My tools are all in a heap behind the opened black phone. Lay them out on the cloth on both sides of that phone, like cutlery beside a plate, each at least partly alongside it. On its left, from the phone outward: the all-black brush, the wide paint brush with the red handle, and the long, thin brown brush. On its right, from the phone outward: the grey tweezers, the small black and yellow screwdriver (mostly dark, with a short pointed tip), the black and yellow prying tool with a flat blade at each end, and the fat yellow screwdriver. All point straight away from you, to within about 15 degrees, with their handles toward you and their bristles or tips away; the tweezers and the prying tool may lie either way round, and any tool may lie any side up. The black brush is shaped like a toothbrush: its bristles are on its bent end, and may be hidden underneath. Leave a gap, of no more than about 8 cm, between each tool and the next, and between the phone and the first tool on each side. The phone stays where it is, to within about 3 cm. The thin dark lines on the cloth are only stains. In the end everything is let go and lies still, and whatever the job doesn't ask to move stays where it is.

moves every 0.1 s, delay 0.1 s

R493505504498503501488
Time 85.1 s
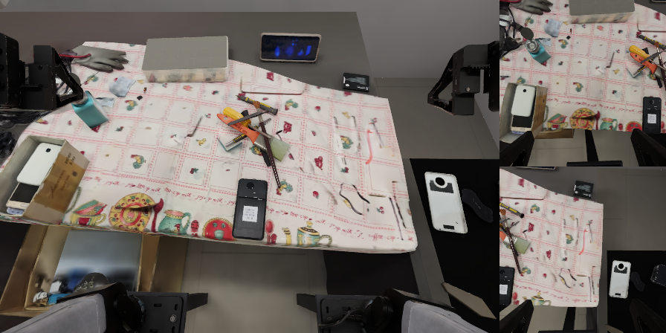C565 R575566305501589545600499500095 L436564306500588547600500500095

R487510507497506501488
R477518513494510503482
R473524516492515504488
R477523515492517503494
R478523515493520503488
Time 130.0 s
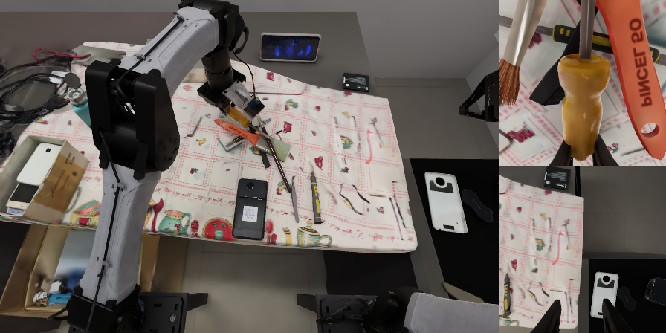C565 R596587315498592540600502500041 L488635352507600499436504423019

L502484505505501498490
L502485505505501498490
L501487503504500498490
L500493501
hold
L500505499
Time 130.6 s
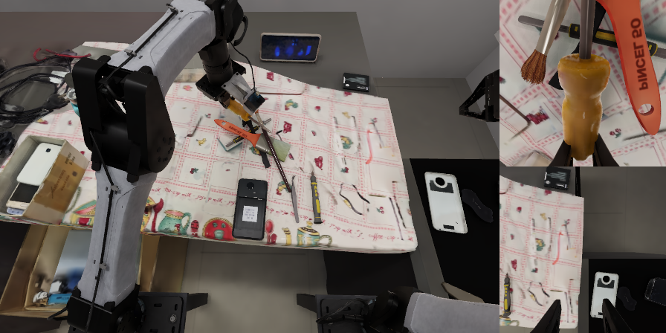C565 R596587315498592540600502500041 L489629354509599505436510424019

L500506498
L500505499
L500504499
L500503500
L500503500
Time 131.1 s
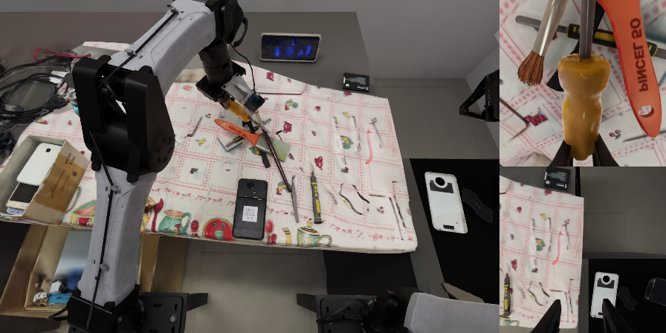C565 R596587315498592540600502500041 L489630353509599505436509424019

L500503499
L500502500
L500502500
L500502500
L500502499
L500502500
L500502500
L500502500
L500502500
L500494500500500500490
L500486500502500499490
L505482495501496500490
L510481489500491501490
L518481482500483501490
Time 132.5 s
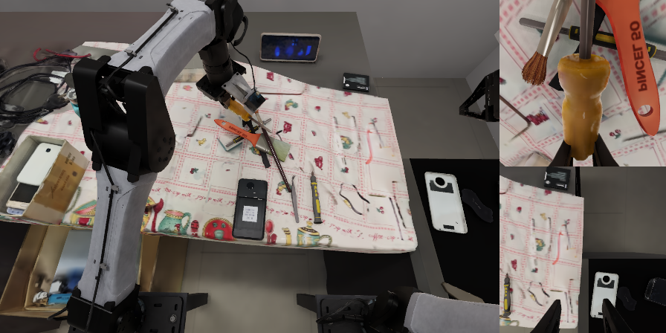C565 R596587315498592540600502500041 L489630353509600503438508422019

L526481476500478502490
L529481473501473503490
L529480475503470503490
L526481477504468503490
L524483479505467503490
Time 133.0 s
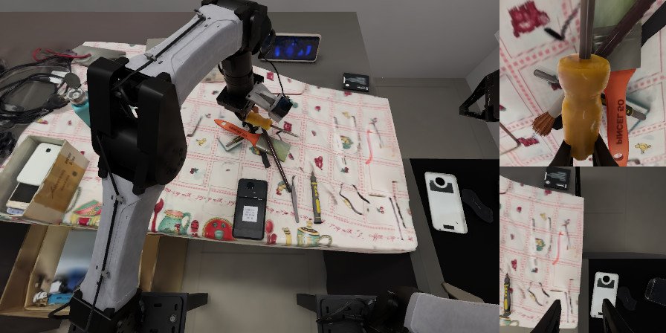C565 R596587315498592540600502500041 L502629341505600500460502409019

L524483480505467503490
L524484480505467502490
L525484480505467502490
L524484479504467502490
L525483479504467502490
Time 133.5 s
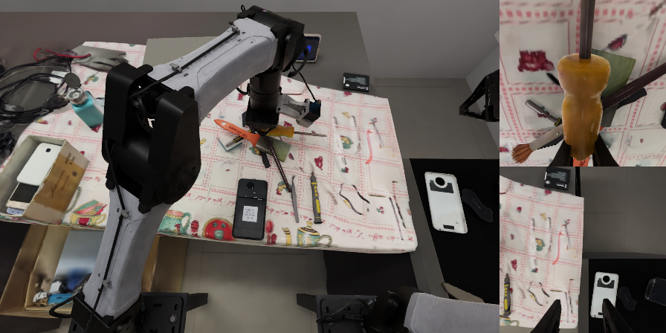C565 R596587315498592540600502500041 L513628331500600500494500400019

L524483477504467502490
L524483477504467502490
L525483478504466502490
L525483478504466502490
L526484479504466501490
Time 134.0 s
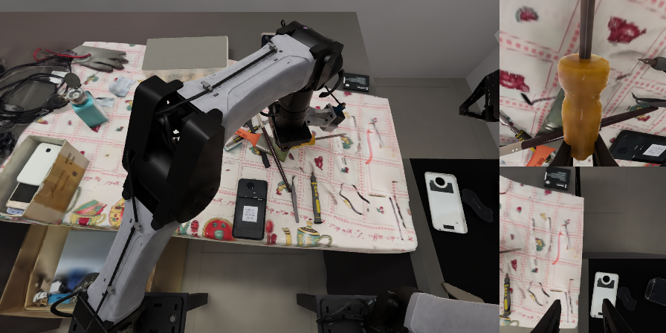C565 R596587315498592540600502500041 L525627320497600499529499404019

L525489478502467502490
L524494477501467502490
L525497477500467502490
L524500475499467502490
L526500474499467501490
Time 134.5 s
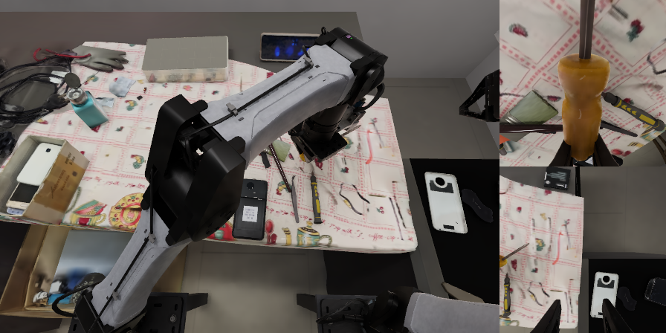C565 R596587315498592540600502500041 L536624311497600498561500420019

L526499474500467499490
L527498475501467498490
L528498476501467497490
L530498477501467496490
L531498478502467495490
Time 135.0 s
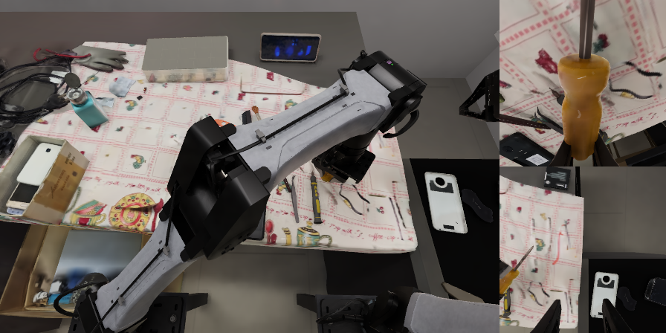C565 R596587315498592540600502500041 L546624299500600494585497447019

L533497479501467494490
L533497479501467494490
L533497479501467493490
L534497480501468493490
L532506482500470495490
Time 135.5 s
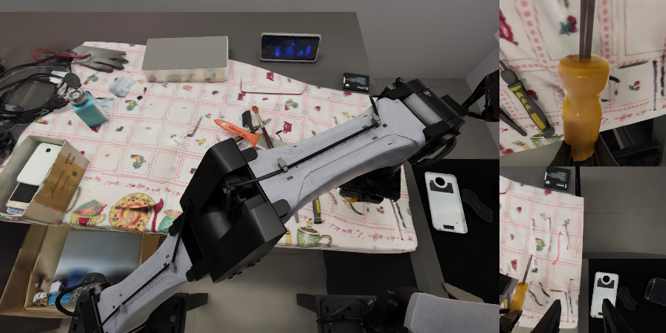C565 R596587315498592540600502500041 L558624288507600494598491480019

L527513485499473497490
L519514493500479498490
L512518499501486500490
L508517503502491501490
L505520504502494502490
